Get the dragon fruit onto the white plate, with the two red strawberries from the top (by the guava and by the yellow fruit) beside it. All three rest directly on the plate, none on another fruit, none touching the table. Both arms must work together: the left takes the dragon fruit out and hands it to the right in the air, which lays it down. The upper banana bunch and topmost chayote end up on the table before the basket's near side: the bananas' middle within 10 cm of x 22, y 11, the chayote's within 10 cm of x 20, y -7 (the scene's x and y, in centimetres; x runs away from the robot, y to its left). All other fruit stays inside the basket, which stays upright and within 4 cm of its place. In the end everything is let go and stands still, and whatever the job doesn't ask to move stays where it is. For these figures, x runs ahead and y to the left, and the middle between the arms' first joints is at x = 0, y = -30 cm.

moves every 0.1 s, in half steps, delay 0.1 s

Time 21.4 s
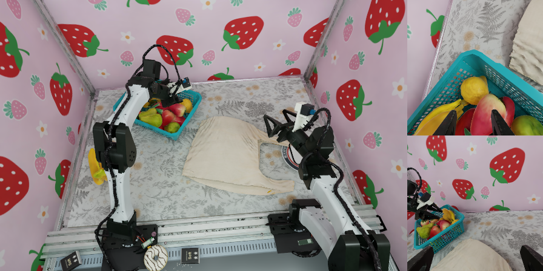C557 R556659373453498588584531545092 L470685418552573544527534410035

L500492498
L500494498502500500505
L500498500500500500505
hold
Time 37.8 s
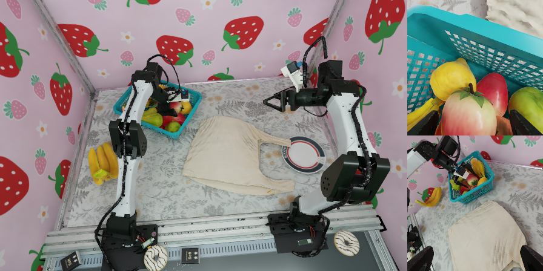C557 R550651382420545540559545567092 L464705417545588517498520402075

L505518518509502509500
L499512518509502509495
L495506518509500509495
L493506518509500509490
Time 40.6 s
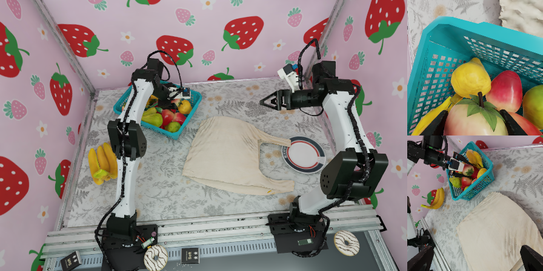C557 R548655382421550535561559553092 L465693421543585531495536407054

R494504496 L625368449541538478500
R494504494 L664386436540548476500
R496504496 L680398433538554474500
R498502498 L676400433538554472500
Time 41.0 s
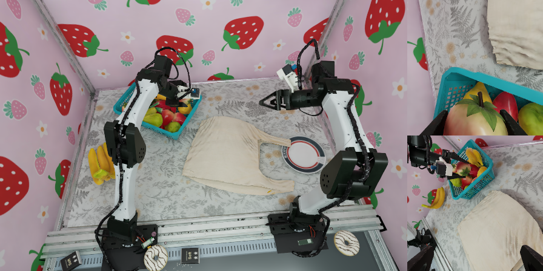C557 R548656381421551535561560552092 L485685411553579529479546414054

L668398432538552470500
L663394428536552468500
L665386426536552466500
L665384422534552466500
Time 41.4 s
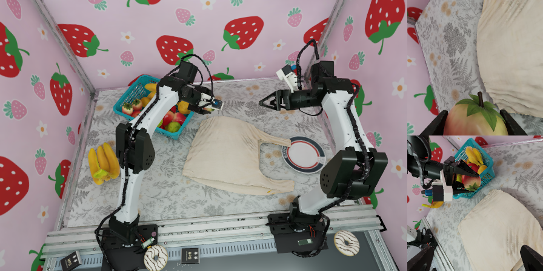C557 R548656381421551534561560551092 L511682399566572521462556426054

L653388427532548466500
L642394436530544466500
L611424453522534471500
L584446465513528477500
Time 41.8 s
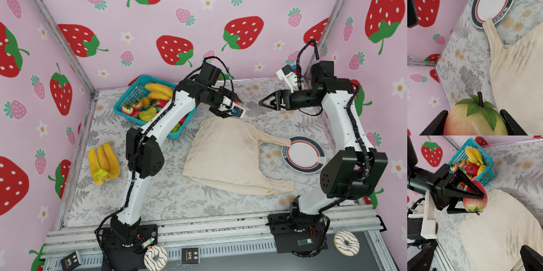C557 R548656381421551534561560551092 L532672388577563514454569443054

L551454479509518483500
L529448490509512485500
L515448489507508486500
L513448487505508486500
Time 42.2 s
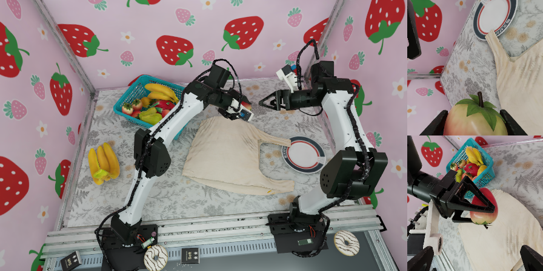C557 R548656381421551534561560551092 L537673388579561511453570447054

L513450487505508486500
L513450487505506486500
L511456489505506488500
L508462492505504490500
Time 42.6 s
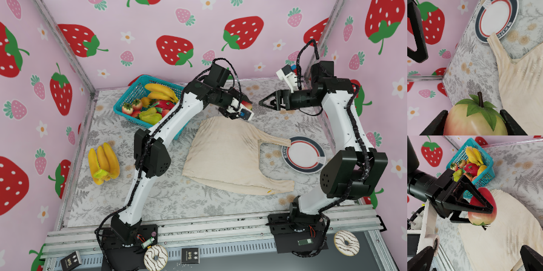C557 R548656381421551534561560551092 L538671387580559510454571447054

L506464494504502492500
L504472496504500494500
L502484498
L498488500
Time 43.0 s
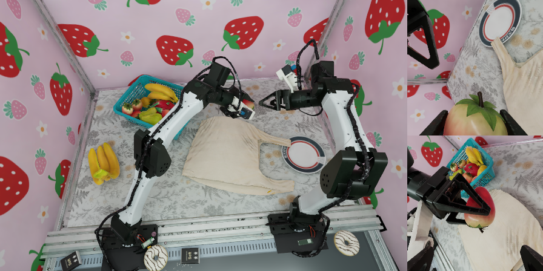C557 R548656381421551534561560551092 L539668386582556509455574450054

L496490500
L496492500
L496494500
hold
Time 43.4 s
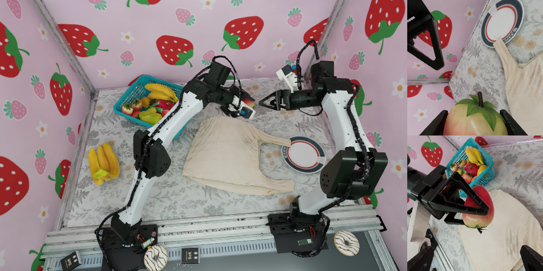C557 R548656381421551534561560551092 L539666386583555510456575450054

L498506502
L498510502
L498508502
L498508502
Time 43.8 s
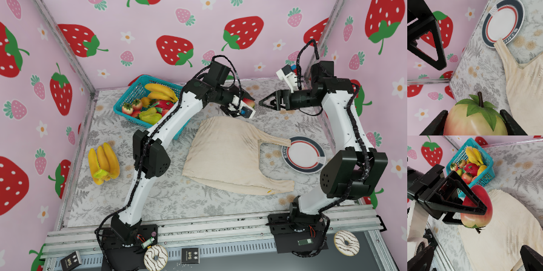C557 R548656381421551534561560551092 L539667386583556510456574449054

L498504502
L498504502
hold
hold
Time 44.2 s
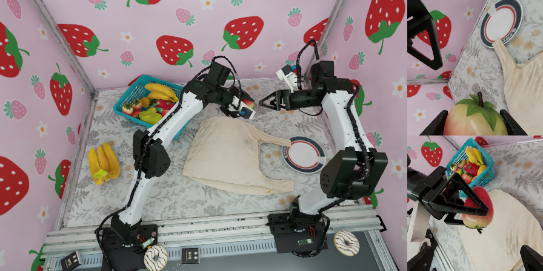C557 R548656381421551534561560551092 L539667386582556510456574449054

L500496502
L498496502
R494506500500508506495 L498496502
R490512499497514512495
R482522497497526522490
R478516497498534528490
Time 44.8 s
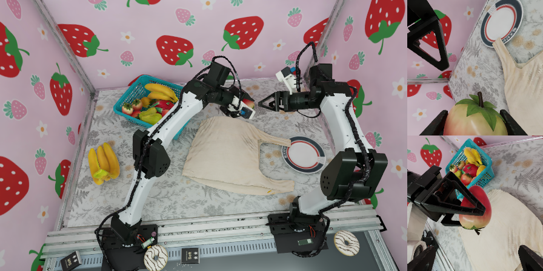C557 R547660381421549536561565545084 L539667386582556510456574449054

R474508502500540538490
R475500517501544544495
R466498534503538542500
R459496548506532536500
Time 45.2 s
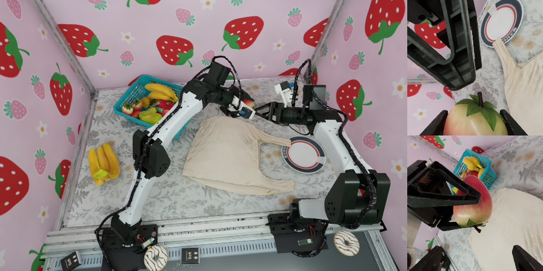C557 R541667378421539547555578530075 L539667386582556510456574449054

R452486559511522525500
R452486563513518515500
R462490558511514509500
R473494548510512505500
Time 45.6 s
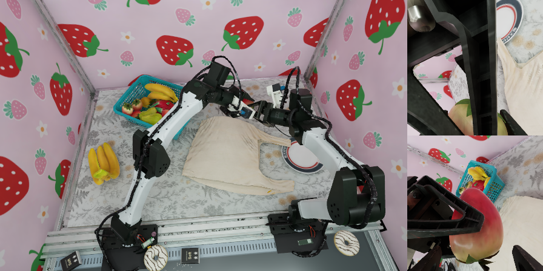C557 R532669384420532551550583527075 L539667386582556510456574449054

R490486533512512503500
R499480524512510503500
R503474518514508503495
R505478514512506503495
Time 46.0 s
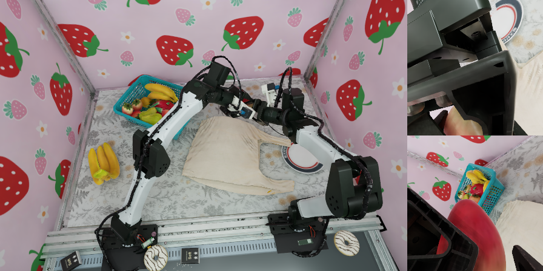C557 R530670387421531553550583525073 L539667386582556510456574449054

R503480512512506501490
R503482510510504501490
R503486510508504500490
R506488508506504500490
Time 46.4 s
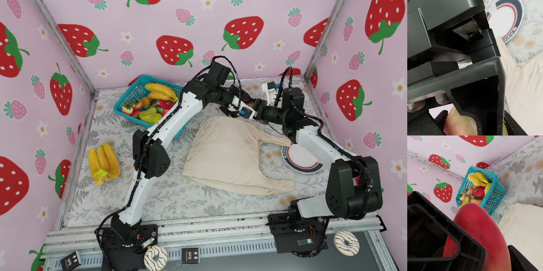C557 R530669388421529554549582527059 L539667386582556511456574449054

R504490506506504500490
R504494504504504500490
R502494502502502500490
R502496500502500500490 L502502496
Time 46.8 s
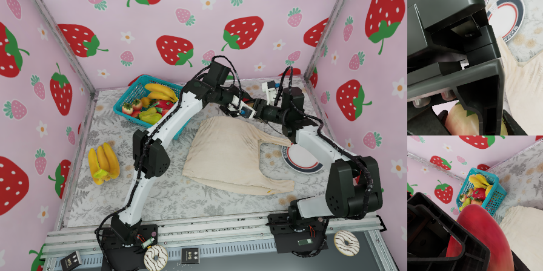C557 R530668388422528555550582528050 L538667387582556511456574449054

R502496500502500500490 L502502496
R502496500502500500495 L502502496
R502496500502500500495 L502502496
R502498500502500500495 L502502496
